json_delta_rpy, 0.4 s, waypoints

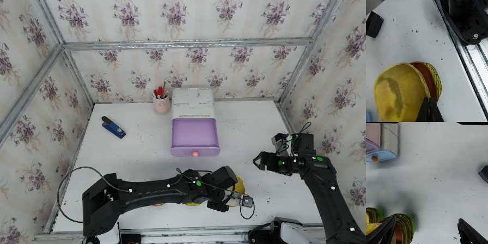R 247 -290 152, 48 27 -83, -6 -94 -34, 90. L 123 -125 129, 12 -58 -81, -90 27 -33, 4. Camera -129 51 877, 64 -2 -77, -3 -100 0

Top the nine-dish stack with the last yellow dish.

{"right": {"position": {"x": 0.3, "y": -0.7, "z": -0.2}, "rotation": {"roll": -0.1, "pitch": 0.1, "yaw": 0.9}, "grip": 0.96}, "left": {"position": {"x": -0.5, "y": 3.4, "z": -30.1}, "rotation": {"roll": 2.7, "pitch": 0.4, "yaw": -2.8}, "grip": 0.00}}
